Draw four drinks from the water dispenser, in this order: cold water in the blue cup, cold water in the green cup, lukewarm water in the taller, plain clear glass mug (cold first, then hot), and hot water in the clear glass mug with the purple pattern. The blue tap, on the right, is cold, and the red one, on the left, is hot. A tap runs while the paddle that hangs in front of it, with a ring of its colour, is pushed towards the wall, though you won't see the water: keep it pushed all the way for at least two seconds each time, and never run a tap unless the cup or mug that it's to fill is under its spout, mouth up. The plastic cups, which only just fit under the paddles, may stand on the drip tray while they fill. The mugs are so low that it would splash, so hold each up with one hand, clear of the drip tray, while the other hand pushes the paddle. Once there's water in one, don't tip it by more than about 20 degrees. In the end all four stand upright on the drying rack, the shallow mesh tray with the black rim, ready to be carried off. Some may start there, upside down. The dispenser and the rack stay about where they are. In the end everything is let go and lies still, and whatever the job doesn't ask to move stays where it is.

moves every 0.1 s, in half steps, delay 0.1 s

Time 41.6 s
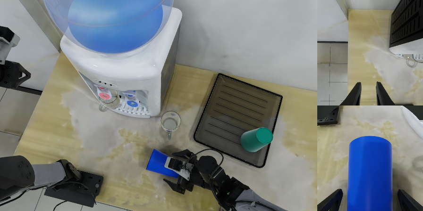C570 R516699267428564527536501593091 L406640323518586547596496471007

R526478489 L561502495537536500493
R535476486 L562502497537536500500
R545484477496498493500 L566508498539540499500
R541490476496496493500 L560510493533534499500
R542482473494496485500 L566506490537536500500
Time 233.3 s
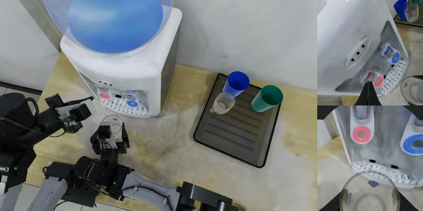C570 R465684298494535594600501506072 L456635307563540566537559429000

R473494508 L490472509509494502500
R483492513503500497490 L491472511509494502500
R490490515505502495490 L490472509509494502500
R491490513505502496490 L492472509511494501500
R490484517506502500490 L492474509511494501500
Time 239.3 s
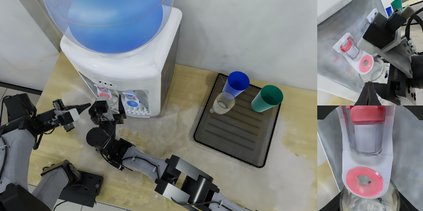C570 R463680324496512599600500504072 L445664313584522549531554422000

R501500504508496500490 L498496499
R501506502506496498490 L498496499
R500506500 L498496499
R500506500 L499496498
R500506500 L499496498
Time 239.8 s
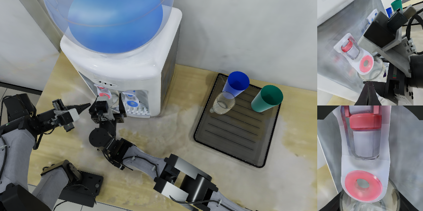C570 R463680325496509600600501504072 L445664313584522549531554422000

R500508500 L499496498
R498508501 L499496498
R498510501 L499496498
R498510501
R498508499
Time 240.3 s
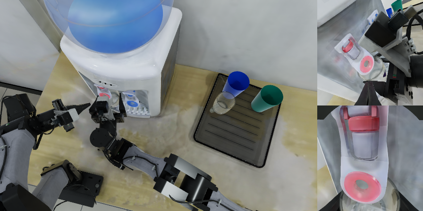C570 R463680325496508600600501504072 L445663313585521549532554422000

R498508499
R498506499
R498506499
R498506499
R498506499
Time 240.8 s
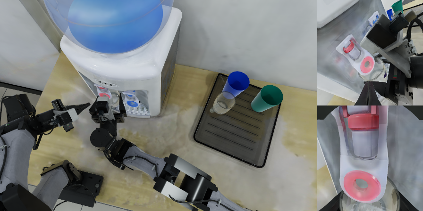C570 R463680325496508600600501504072 L445663313585520549532554422000

R496506499
R498504499
hold
hold
hold
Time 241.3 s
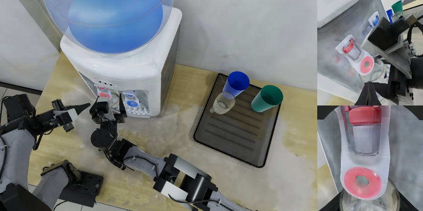C570 R463681325495508600600500505072 L445663312585520549532553422000

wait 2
L509502508494500500500
L516502514489500499500
L526502524485500498500
L528500534486498502500
L526498540485496504500
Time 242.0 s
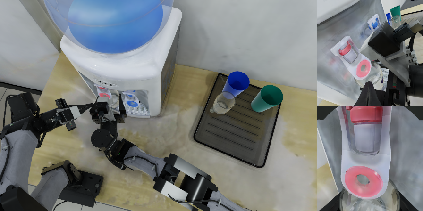C570 R463681325494508599600500506072 L449664313587520545533545417000

L523496545487492506500
L519496546489490505500
L514498548493490506500
L508498550498490507500
L503498549504490507500
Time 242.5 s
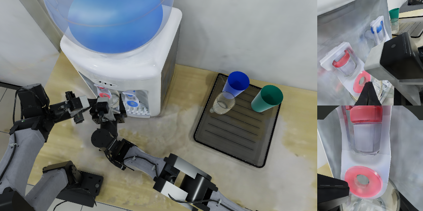C570 R463681325494508599600500506072 L455665317588524541532532411000

L499492542511490509500
L497488542515492508500
L499488540515492508500
L501490541513494509500
L501488541515494510500
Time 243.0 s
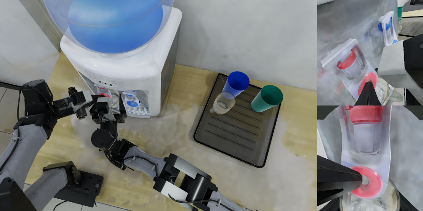C570 R463681325494508599600500506072 L456665321588525541533531411000

L502486543517494510500
L499482542517492510500
L496480538517492510500
L495480535517492510500
L495480533518492512500
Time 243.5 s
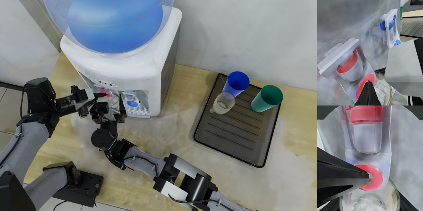C570 R463681325494508599600500506072 L457666322588525541533530411000

L495480533518492512500
L495480533518492512500
L493480533518492512500
L493480533518492512500
L493480533518492512500
L495480533518492512500
L493480533518492512500
L492480531517492510500
L492480529517492508500
L494480529517494508500
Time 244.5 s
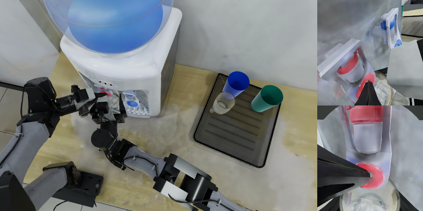C570 R463681325494508599600500506072 L457666323588526541533531411000

L494480529517494508500
L494482529517494508500
L494482529517494508500
L493482527515494508500
L493482527515494508500
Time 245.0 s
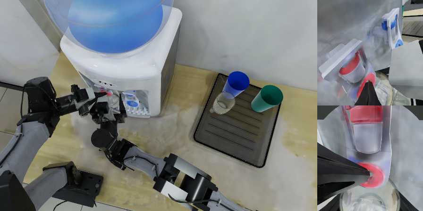C570 R463681325494508599600500506072 L457666323588525541533532411000

L493482527515494508500
L493482527515494508500
L493482527515494508500
L493482527515494508500
L494482524515494508500
L496484522514494506500
L495482520514496506500
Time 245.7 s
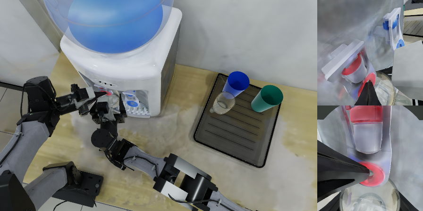C570 R463681325494508599600500506072 L457666324587526542533532411000

L495482520514496506500
L495482520514496506500
L495482520514496506500
L495482520514496506500
L495482520514496506500
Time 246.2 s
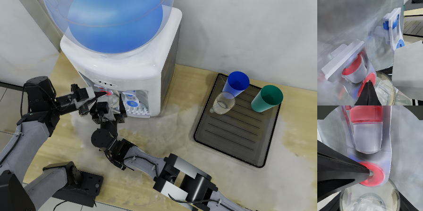C570 R463681325494508599600500506072 L457666324587526542533532411000

L495482520514496506500
L495482520514496506500
L495482520514496506500
L495482520514496506500
L495482520514496506500
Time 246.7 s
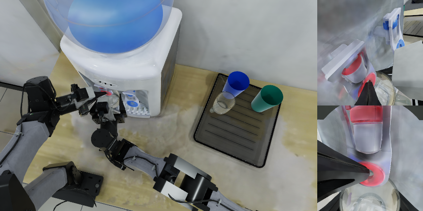C570 R463681325494508599600500506072 L457666324587526542533532411000

L495482520514496506500
L495482520514496506500
L495482520514496506500
L495482520514496506500
L495482520514496506500
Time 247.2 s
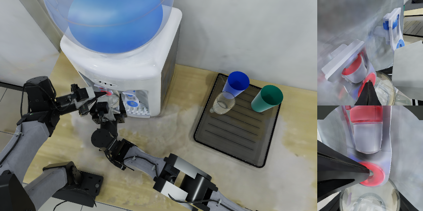C570 R463681325494508599600500506072 L457666324587526542533532411000

L495482520514496506500
L495482520514496506500
L495482520514496506500
L495482520514496506500
L495482520514496506500
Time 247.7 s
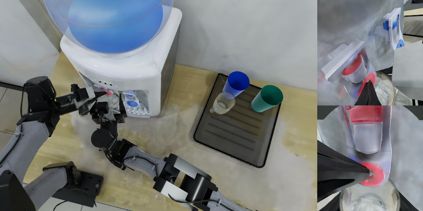C570 R463681325494508599600500506072 L457666324587526542533532411000

L495482520514496506500
L495482520514496506500
L489482505514496506500
L482482488512496507500
L466484468517496508500
L454488449521496507500
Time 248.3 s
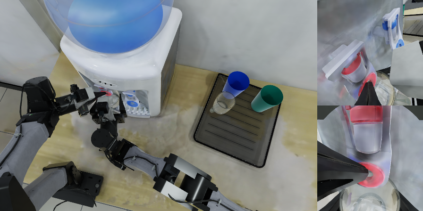C570 R463681325494508599600500506072 L455665323586526544534536413000

L446492434523496506500
L450494419522500504500
L478498429515506500500
L504488441497500497500
L523478450481494493500
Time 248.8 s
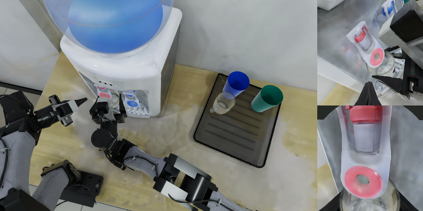C570 R463681325494508599600500506072 L442664316579527555538549422000

R499504496494500500490 L517472456471482494500
R498510492485500500490 L511482464458472491500
R496516485477500498490 L503490466450466491500
R495514481472500497490 L498494465447462490500
R494506471477500500490 L495496466448462492500
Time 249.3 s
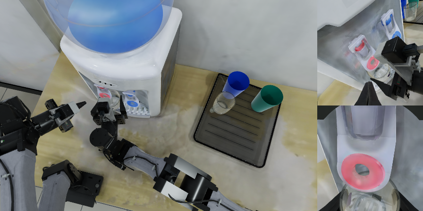C570 R463686324495517598600497506072 L443656310569536562548541423000

R492498463485500504490 L495502466450462491500
R485492446491500505490 L495506468452466493500
R482494430493498504490 L496508470457468494500
R485490417 L494506473463472494500
R492488413 L495508474470476496500
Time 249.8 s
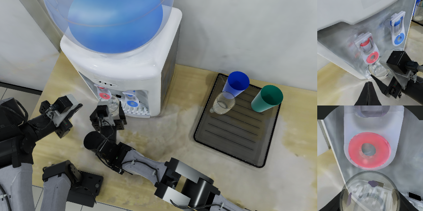C570 R461688316492523597600500508072 L442654307558549565563525426000

R510486416498508499490 L495508476476482496500
R523482421499512498490 L500506479481486497500
R555470437500518500490 L501506483486490496500
R578456451503524503490 L504506484491494496500
R589446462504528505490 L502504487493496498500
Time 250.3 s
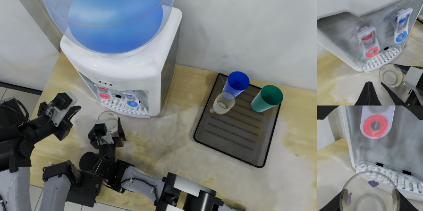C570 R465689302493526596600497508072 L441654305553555565569518430000

R594444465504528505490 L504504486
R595450461503528503490 L505502488
R598458458504528499490 L505500488
R577468464504524499490 L505500488
R579472465503524497490 L507500488
